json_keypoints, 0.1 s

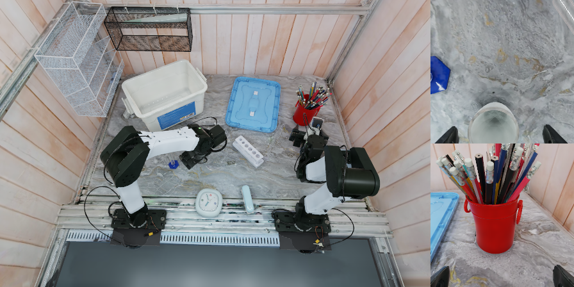R 355 -366 100, 94 -28 -21, -29 -96 2, 92. L 246 110 46, 29 23 -93, 67 -74 3, 75. Camera -193 0 880, 52 3 -86, 2 -100 -1
{"right": {"points": [242.5, -332.4, 125.7, 370.7, -312.6, 99.1, 338.7, -420.1, 101.2]}, "left": {"points": [210.7, 82.7, 157.6, 277.6, 75.4, 47.6, 214.1, 145.4, 45.0]}}

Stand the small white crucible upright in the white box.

{"left": {"points": [210.6, 93.0, 145.5, 275.7, 87.0, 34.1, 212.1, 158.3, 34.1]}}
